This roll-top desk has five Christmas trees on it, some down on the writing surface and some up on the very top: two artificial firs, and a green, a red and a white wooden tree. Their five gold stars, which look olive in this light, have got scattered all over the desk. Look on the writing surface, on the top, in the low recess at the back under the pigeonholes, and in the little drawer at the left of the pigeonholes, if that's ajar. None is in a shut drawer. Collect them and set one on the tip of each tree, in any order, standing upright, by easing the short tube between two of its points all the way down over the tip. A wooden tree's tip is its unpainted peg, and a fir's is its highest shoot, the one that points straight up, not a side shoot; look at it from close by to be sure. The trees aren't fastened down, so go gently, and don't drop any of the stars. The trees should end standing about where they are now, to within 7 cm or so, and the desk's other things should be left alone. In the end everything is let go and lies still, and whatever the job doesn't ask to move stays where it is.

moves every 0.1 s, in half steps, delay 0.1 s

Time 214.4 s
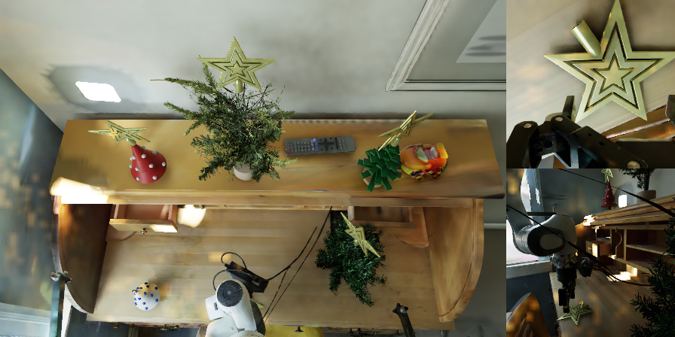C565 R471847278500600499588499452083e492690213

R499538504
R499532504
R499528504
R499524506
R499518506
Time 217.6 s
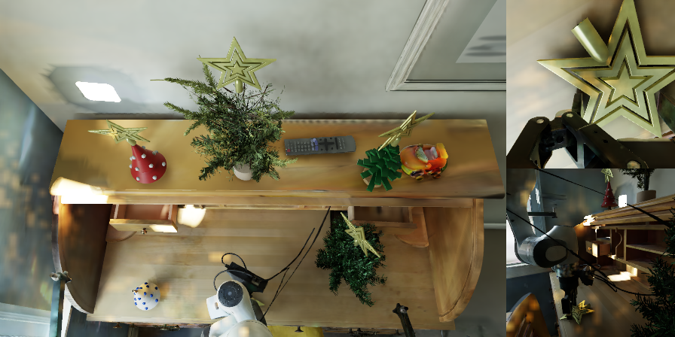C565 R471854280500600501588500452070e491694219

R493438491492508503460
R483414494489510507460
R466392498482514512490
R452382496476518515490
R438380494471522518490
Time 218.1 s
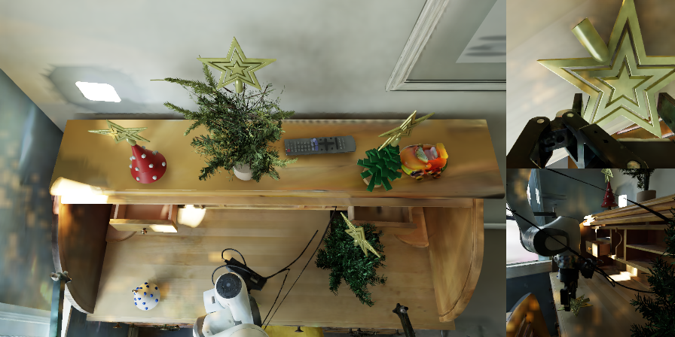C565 R466843280496600493583499444070e492690213

R430384493467526522490
R423390490467528524490
R419396489466528526490
R417402487466528528490
R413406485464530528490
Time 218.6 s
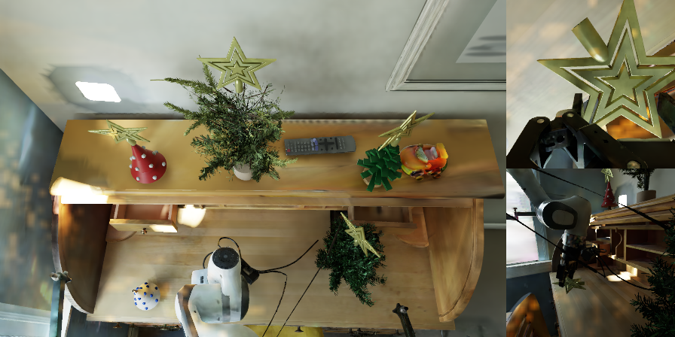C565 R452824278480595475571496430070e491687206

R412410482464532528490
R410412480464532528490
R410418480464532530490
R410422478466532530490
R414430481464532530490
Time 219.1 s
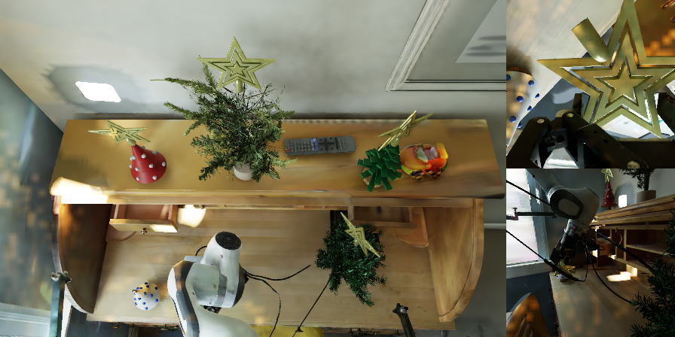C565 R436810275459583461557490419070e491687206

R418436481464530530490
R422442482464530532490
R423448484464530532490
R429452489463530534490
R435454492463528534490
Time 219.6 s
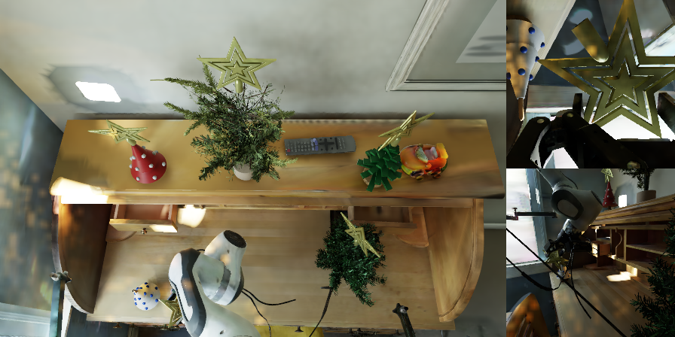C565 R421800270438564455543480412070e492687208

R440456494461528533490
R446456497461528533490
R449460502461526533490
R455462502461526533490
R459464505461526533490
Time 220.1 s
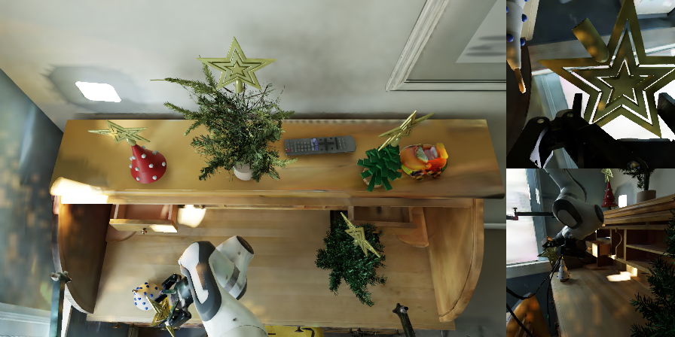C565 R411794269421541454534466412070e493690213

R461464505461526533490
R463464503461528533490
R464464501462528531490
R464464501462528531490
R466464502462528531490
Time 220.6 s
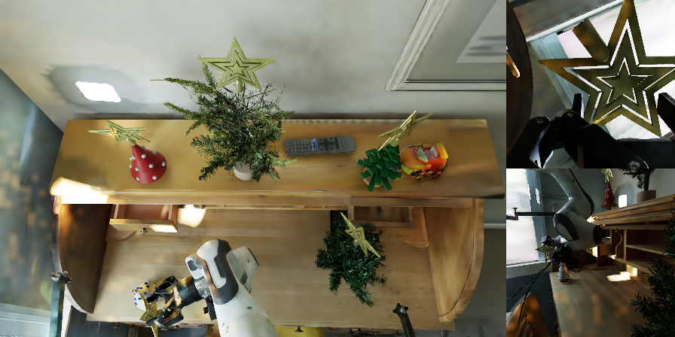C565 R404789270409514461528451417070e495693218

R471468502466524528490
R478472501471522524490
R488478502482514518490
R494482501488510513490
R500484502495506507490
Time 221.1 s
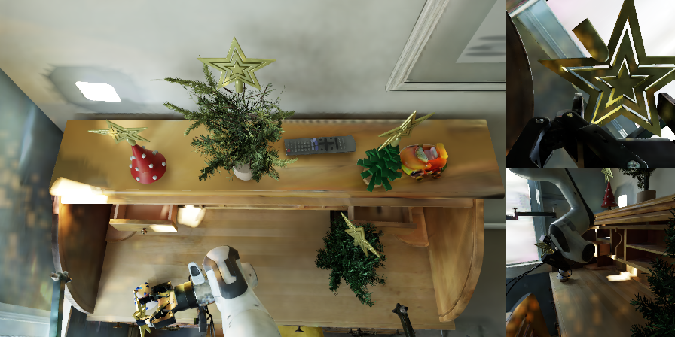C565 R399786269405497470526441423070e497695221

R501486504497506506490
R502486502499504504490
R502486502499504504490
R502490500
R502494498
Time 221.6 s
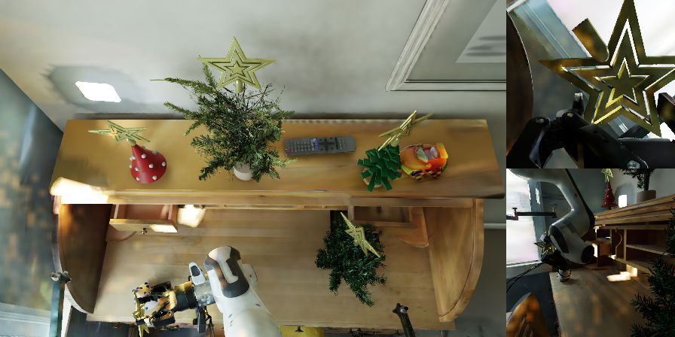C565 R399785270404495471526441424070e497696222

R502496498
hold
hold
hold
hold
hold
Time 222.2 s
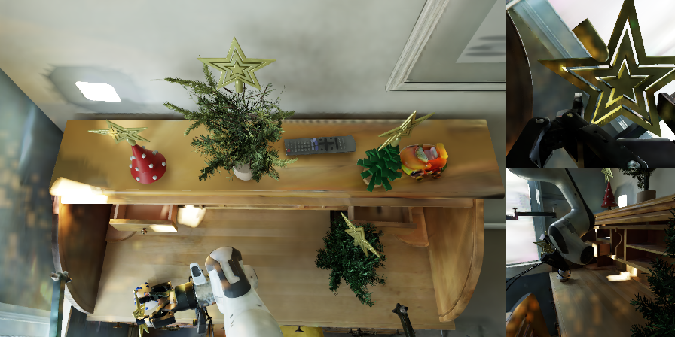C565 R400784270404494472526441424070e497695221

hold
hold
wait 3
R487498521
R473494539500498500490
R458490561500496498490
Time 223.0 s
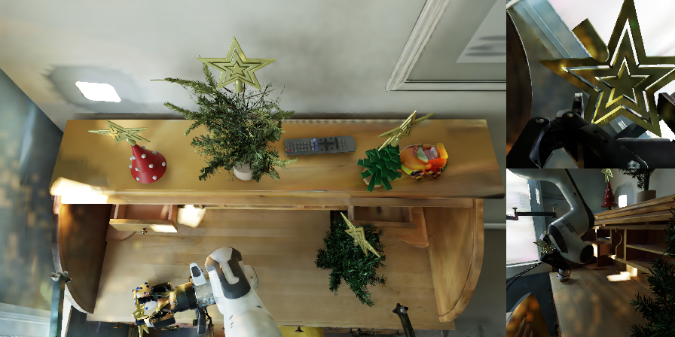C565 R399783271404494472526442423070e497695221

R444488577498494498490
R444494575496494498490
R444502573496492498490
R453510567496492498490
R460516561496494498490
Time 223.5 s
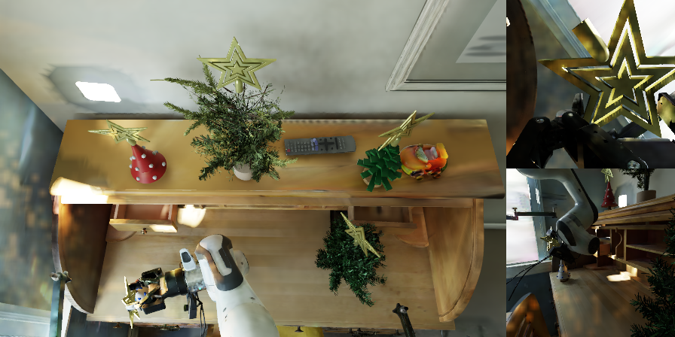C565 R392779281405495471527444422070e495698225

R467520552496494498490
R472526543496492498490
R475528535497492496490
R478530531495492495490
R480532530495494495490
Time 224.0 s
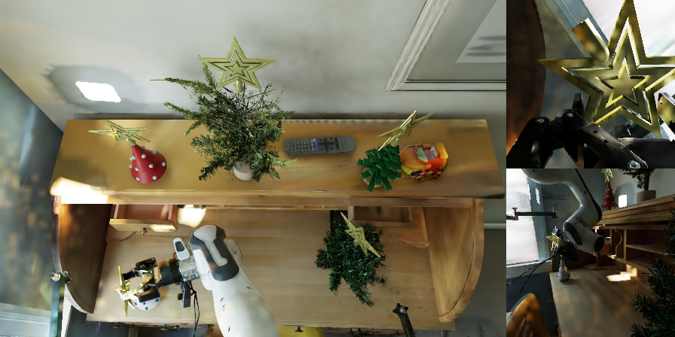C565 R388779287405494469529444422070e495702230

R483536524497494496490
R487540521497494494490
R490538517497496494490
R492534515497496494490
R492528513497496494490
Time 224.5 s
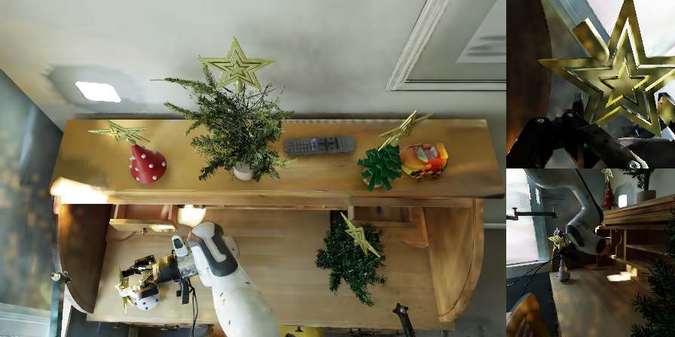C565 R387781288405494469529443423070e494705232

R493526511499496494490
R493524511499496494490
R493524511499494494490
R493522509497496496490
R495516507
